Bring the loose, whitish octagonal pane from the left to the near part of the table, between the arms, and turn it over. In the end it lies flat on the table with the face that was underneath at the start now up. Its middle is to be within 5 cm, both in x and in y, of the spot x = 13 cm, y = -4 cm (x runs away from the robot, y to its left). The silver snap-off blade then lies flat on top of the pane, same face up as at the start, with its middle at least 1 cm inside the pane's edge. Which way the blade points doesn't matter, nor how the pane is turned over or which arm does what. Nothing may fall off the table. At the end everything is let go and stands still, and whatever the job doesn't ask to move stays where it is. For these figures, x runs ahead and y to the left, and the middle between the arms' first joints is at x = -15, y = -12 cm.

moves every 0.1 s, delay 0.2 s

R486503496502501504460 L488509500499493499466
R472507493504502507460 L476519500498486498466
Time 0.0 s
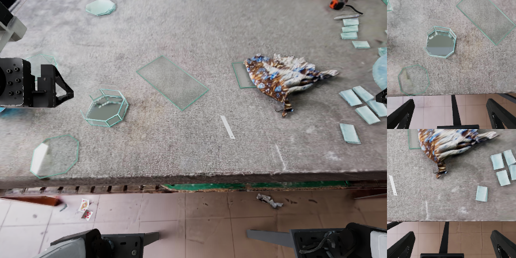C561 R607571310499589546600499504094 L433568309501587549600499501094

R450512487509503513475 L458533501496476497481
R437511484513506518495 L447538501497470497500
R430510485516509522500 L440540503498466498500
R428508489517512524500 L437542505498464498500
R428508494517515526500 L436543507497463498500
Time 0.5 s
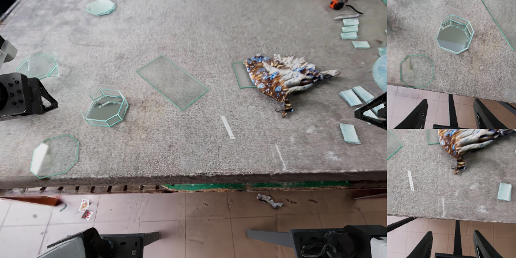C561 R589577302487586549599510509051 L421580308493590543597496524060

R429508497517517527500 L435544506497462498500
R431507499517520529500 L435544505497462498500
R432505500518522531500 L435544503497461499500
R433505501518524534500 L435544503497461499500
R433504501517525537500 L435545502497461499500
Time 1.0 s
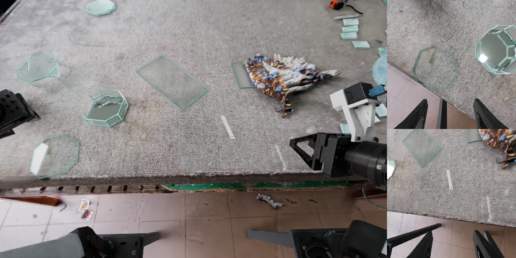C561 R557588291467573560594532512051 L396599310481594529576495565060

R434506500516526539500 L440542500497464499500
R433509498515526541500 L445535501498467501500
R438509496514525543500 L455528502499473502500
R442508495513524544500 L462527501499477502500
R447505494512524547500 L471530500499482502500
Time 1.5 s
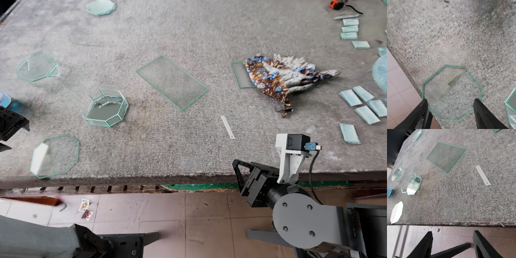C561 R529602284460552575582556505051 L374619310476596512540499591060

R450507492510523547500 L476534498499486502500
R455512490508522546500 L483534498499490502500
R458513489507521546500 L489535496498493501500
R457510488506520547500 L494525495498495501500
R457511487506519547500 L496515495498496501500
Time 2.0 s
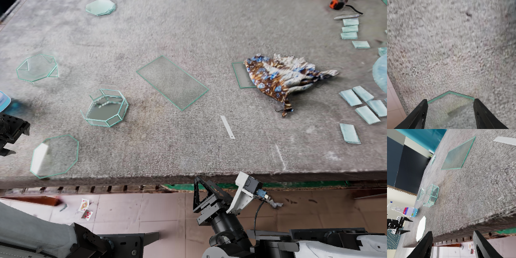C561 R507617278461527588556583499051 L366632311473596507524499597060

R465515488505517542500 L496506495498497501500
R473520489504516536500 L497504494498498501500
R486525492502513527500 L498504493497498500500
R493530495501510520500 L499504492497498500500
R501530498501507512500 L499505492497498499500
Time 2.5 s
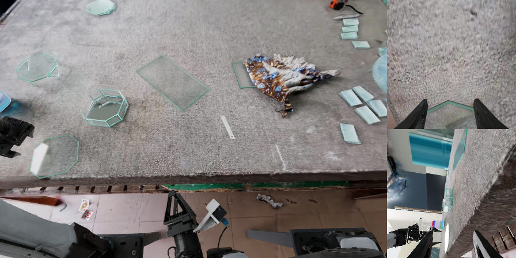C561 R489630273470505595516599500051 L365636312472596508522498598060

R503531499501505507500 L499505492497498499500
R504518499501503504500 L500505492497498499500
R503507499500502503500 L500505492497498499500
R503500498 L500505492497498499500
R502500498 L500505492497498499500
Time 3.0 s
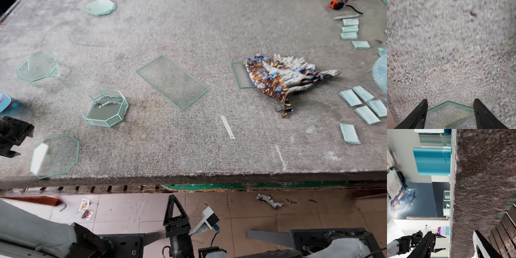C561 R488642272476501597503600500051 L364636312472596508522498598060

R502500498 L500505492497498499500
R501500498 L500504492497498499500
R501500498 L501505493497499499500
R501500498 L502504495497499499500
R501500498 L502504496
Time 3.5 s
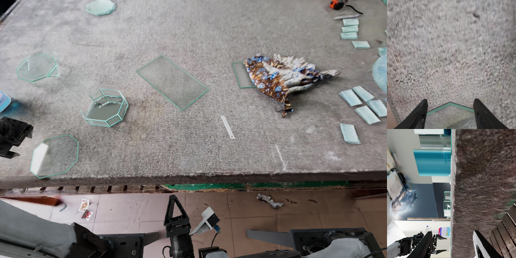C561 R488642272476500597502600500051 L364636311472596507521499598060

L502503497
L502503497
L502502498
L502502498
L502502498
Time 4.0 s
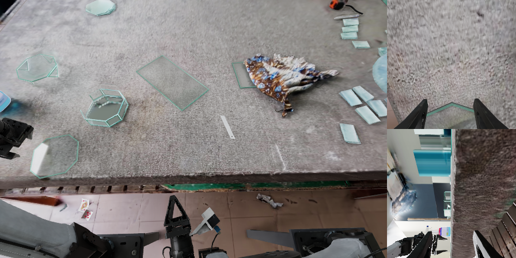C561 R488642272476500597501600500051 L364637310472596506520500598060

L502502498
L502502498
L502502498
L502502498
hold
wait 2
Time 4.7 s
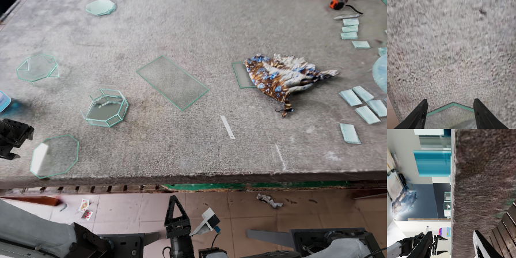C561 R489642272477500597501600500051 L364637310472596505520501598060

L500505500
L500509500
L500511500
L499509501
L498507503
L497506503
L497508503
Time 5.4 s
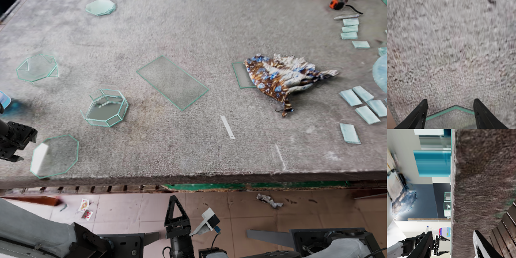C561 R489642272477500597501600500051 L365640309474596503520502598060

L497508503
L497505503
L498503502
L499504501
L499504501
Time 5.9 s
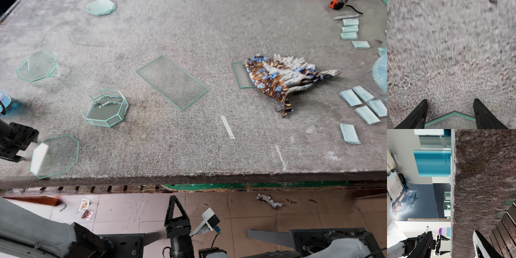C561 R489642272477500597501600500051 L364642310473596504520501598060

L500504500
L500503500
L500503500
L500504500
L500504500
L500503500
L500503500
L500504500
L500504500
L506503499
L512502498
L521502496
L528502494
L538502492500498497500
L544502493500497496500
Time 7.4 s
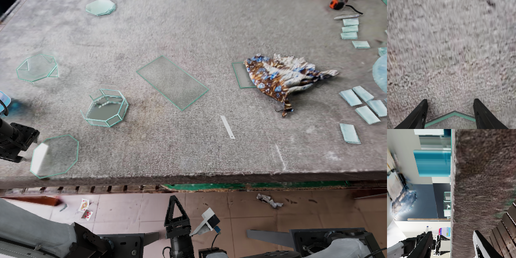C561 R489642272477500597501600500051 L365642309469595505519501598060

L549502492500496496500
L553502492500495496500
L554502491500494496500
L554502491500494496500
L553501490500493496500
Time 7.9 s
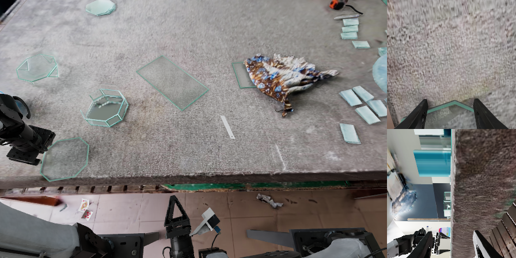C561 R489642272477500597501600500051 L380642307468595504516501599060

L553501489500493496500
L554501489500495495500
L553501489500496495500
L553501489499496496500
L552501490499496496500
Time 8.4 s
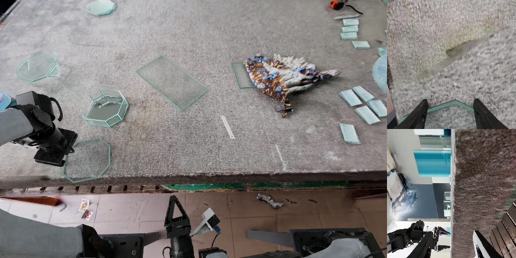C561 R489642272477500597501600500051 L398642306468595503512501599060

L552501489499497496500
L551501488500496496500
L552501487500496495500
L551500488499496495500
L551500488499496495500
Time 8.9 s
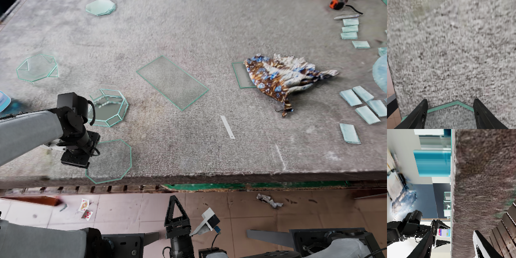C561 R489642272477500597501600500051 L416642305467594503512501599060

L551500488499496495500
L551500487499496495500
L550500487499495495500
L549500487499495496500
L548500488499495496500
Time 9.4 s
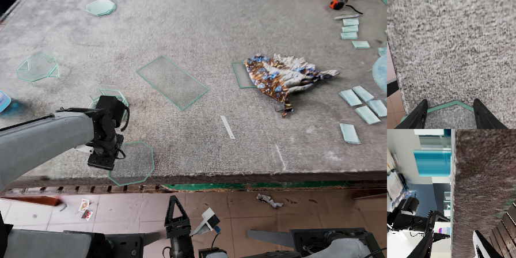C561 R489642272477500597501600500051 L435642303467594503513501599060

L534500491499495496500
L530501493499495496500
L529501493498495496500
L531501494498497497500
L527500495498498496500
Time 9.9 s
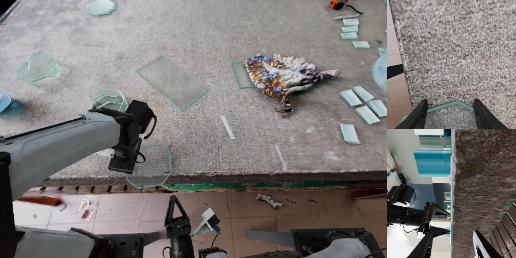C561 R489642272477500597501600500051 L449642301467594504511500599060

L523500494498497496500
L520500494498497495500
L520501495498498496500
L519501495498498496500
L518501495498499496500
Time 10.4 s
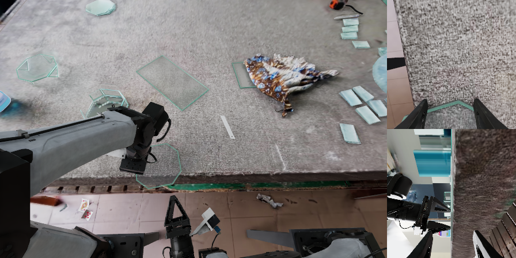C561 R489642272477500597501600500051 L456642300467594503510500600060

L518501495498499496500
L518501496498499496500
L517501496498499496500
L514501496498499496500
L511501496498499496500
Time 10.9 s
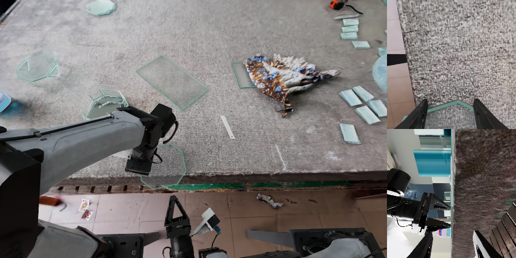C561 R489642272477500597501600500051 L459641300466594503509500600060

L510501496498499496500
L510501497498500496500
L510501497498500496500
L509501497498500496500
L509501497498500496500
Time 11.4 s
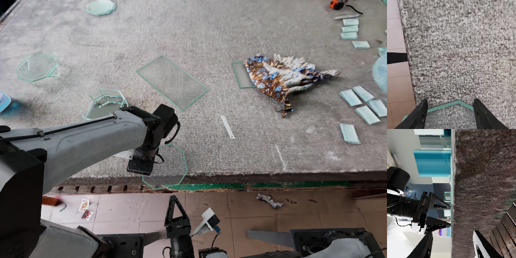C561 R489642272477500597501600500051 L460641300466594503508500600060

L510501497498500496500
L510501497498500496500
L510501497498500496500
L510501497498500496500
L510501497498500496500
L508501497498500496500
L505501497498500497500
L503500498
L502500498
L502500498
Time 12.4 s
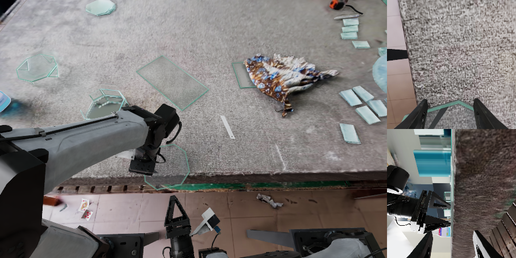C561 R489642272477500597501600500051 L462642299469595502508500600060

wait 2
L492495501
L483489503
R501500511 L476479505
R502500521 L470469507
R500499527 L466457510501503500500
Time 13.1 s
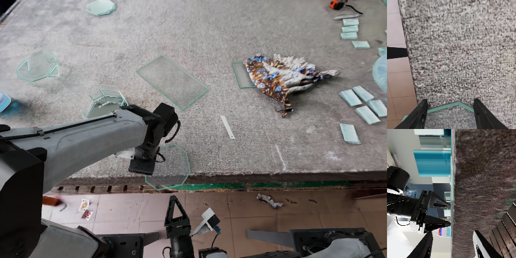C561 R489642272477500597502600500051 L461641299471596500507502600060

R497498532 L463450510501505500500
R493497530 L457452509499509498500
R491497527 L453457507496513496500
R491497517 L450465507495518493500
R492497510 L451469508494522490500
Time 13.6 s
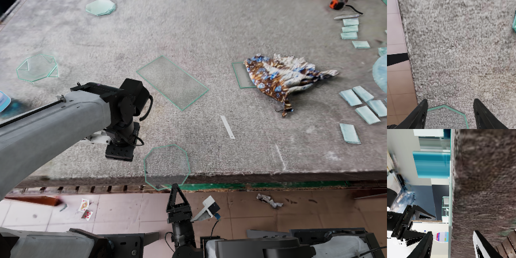C561 R489642281478501598503600500051 L449628306476597503506499600060

R494497504500498501460 L453471509495525488500
R495498503500499501460 L455473510495527486500
R496498503500500502469 L462480507495526488500
R496497503500500502489 L469486504494525489500
R497500503 L483490498496519493500
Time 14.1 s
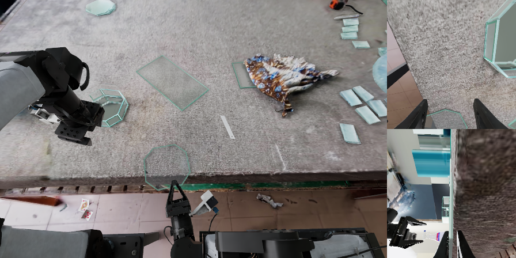C561 R488642284477501597502600500008 L429616313492600502522499597060

R498502503 L492493495497514496500
R498502503 L498495493498509499500
R498502503 L497495494499505500500
R498502503 L495495496500503502500
R498502503 L494495497500502502500
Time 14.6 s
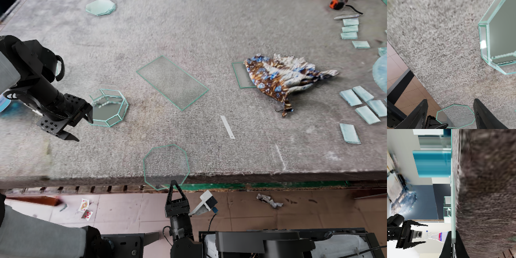C561 R488641284477500597501600500003 L424615314502600499538500592060

R499502503 L493495498500502502500
R499502503 L493495498
R500502502 L493495498500501503500
R500502501 L493496498
R500502501 L493496498
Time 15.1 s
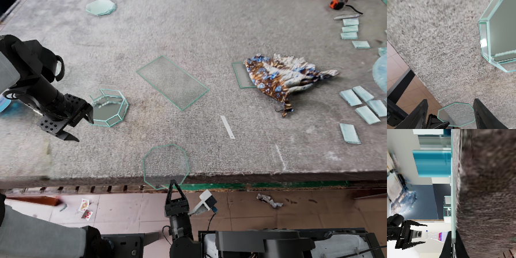C561 R487641284476500597501600500003 L425615314503600499540500592060

R500502501 L493496498
R500502501 L493496498
R501502501 L493496498
R501502501 L493496498
R501502501 L493497498
R501502501 L495497498
R501502501 L496498499
R501502501 L498498500
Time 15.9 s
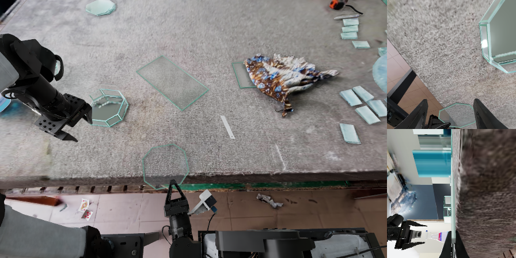C561 R487641284476501597501600500003 L424614313501600498540501592060

R501502501 L498498500
R501502501 L498498500
R501502500 L498498500
L498498500
L498498500
L499498500
L499498500
L500498500
L500498500
L500498500
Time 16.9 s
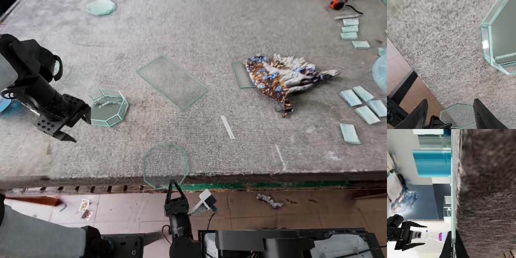C561 R487641285476500597501600500003 L423614313500600498540502592060

R501487501 L500498500
R501473501 L500498500
R502462503501501494498 L500498500
R501453506502501491498 L500498500
R499448508504501484498 L500498500
R500448509506501476498 L500498500
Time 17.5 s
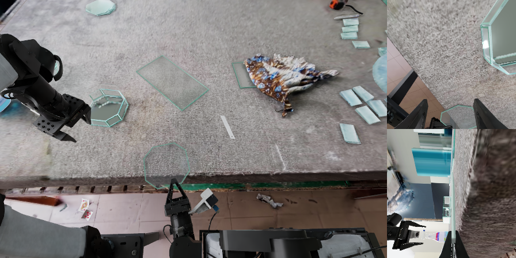C561 R488638285476501597507600500003 L423614313500600498540502592060

R502454508508501465498
R503457507510501458498
R503461506511502451498
R504462505512502447498
R505464503512502442498
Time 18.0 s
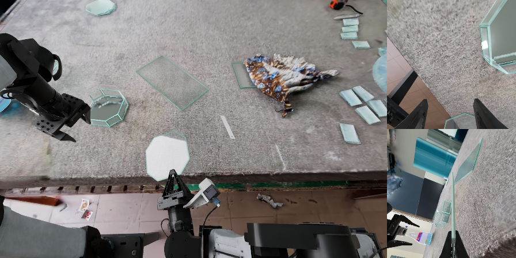C561 R488625289479502598545589508003 L423614313500600498540501592060

R506465502512502439498
R507468499512503436498
R509471497513504434498
R511477494512504433498
R511479491512504433498
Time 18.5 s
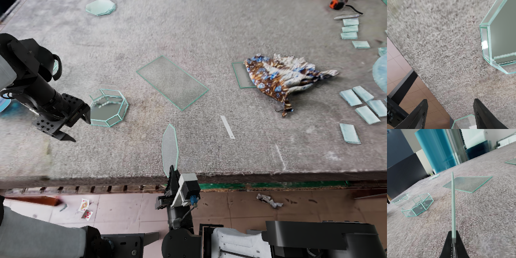C561 R489620289481502598594530518003 L423614313500600498540501592060

R511481490511504435498
R510483487511504436498
R509487486510504439498
R509491486509504442498
R509500489507504446498
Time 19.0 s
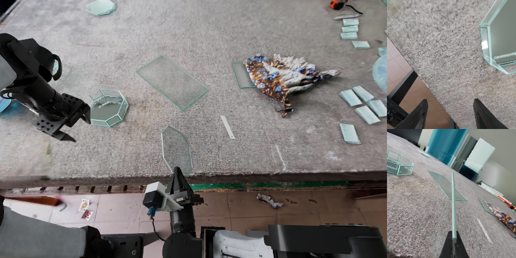C561 R493620288486501599581442513003 L423614313500600498540501592060

R510509491506504449498
R509517493506504453498
R509522494505504457498
R507524494504503468498
R505520495503503479498
